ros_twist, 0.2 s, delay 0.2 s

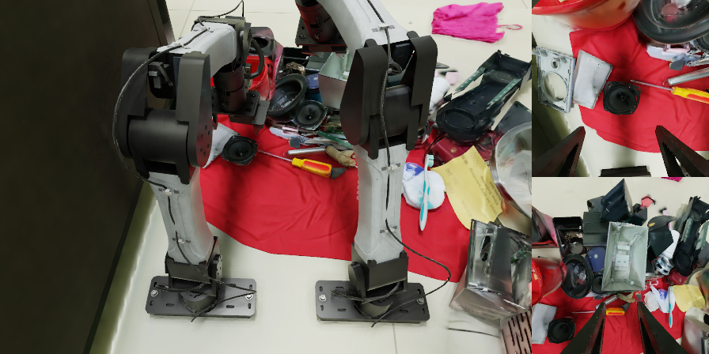R 435 -89 245, 40 -31 -86, -31 -93 19, 41. L 339 111 120, 13 -1 -99, -16 -99 -1, 92. Camera -241 16 705, 60 3 -80, 3 -100 -2

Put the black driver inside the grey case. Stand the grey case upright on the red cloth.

right_twist: {linear: {x: 0.054, y: 0.001, z: -0.072}, angular: {x: -0.01, y: 0.00, z: 0.02}}
right_gripper: {position: 0.040}
left_twist: {linear: {x: 0.001, y: 0.002, z: -0.027}, angular: {x: 0.00, y: 0.00, z: 0.00}}
left_gripper: {position: 0.092}
